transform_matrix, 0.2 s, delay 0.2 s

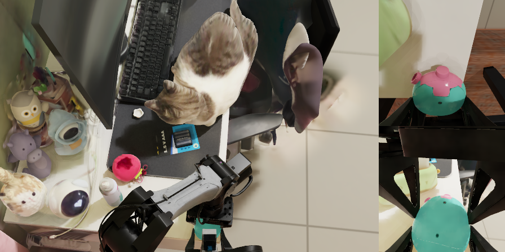R 158 -51 13, 96 -10 -28, -11 -99 -1, 69. L 181 -55 36, -19 5 -98, -24 -97 -1, 65. Camera -115 27 1219, 43 -5 -90, -11 -99 0
right matrix: 0.273 -0.108 0.956 0.158 -0.036 -0.994 -0.102 -0.051 0.961 -0.007 -0.275 0.013; gripper: 0.069
left matrix: 0.953 -0.236 -0.188 0.181 -0.229 -0.972 0.055 -0.055 -0.196 -0.009 -0.981 0.036; gripper: 0.065

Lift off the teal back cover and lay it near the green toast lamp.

right matrix: 0.304 -0.117 0.945 0.156 -0.028 -0.993 -0.114 -0.052 0.952 0.008 -0.305 0.007; gripper: 0.063
left matrix: 0.952 -0.237 -0.193 0.181 -0.230 -0.972 0.058 -0.055 -0.201 -0.011 -0.980 0.031; gripper: 0.060
